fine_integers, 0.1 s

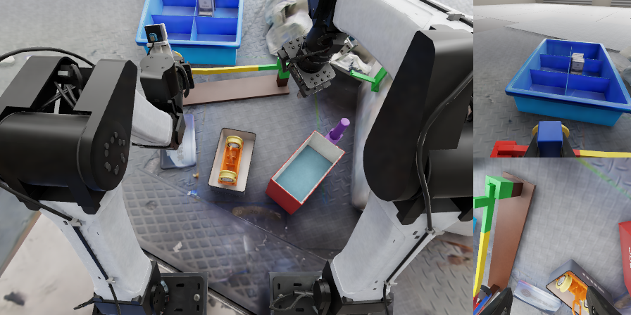R 437 -129 198, 22 11 -97, -85 -47 -25, 66. L 515 161 197, 97 14 -20, 14 -99 1, 16. Camera 56 4 659, 39 0 -92, -1 -100 0
43699,-12882,19762,-25186,14834,-2022,6642,51539,16087,19655,-23687,-1762,-19299,1593

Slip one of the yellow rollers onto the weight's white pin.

43708,-12883,19777,-25179,14829,-2040,6612,51527,16086,18544,-23867,-1731,-19036,0
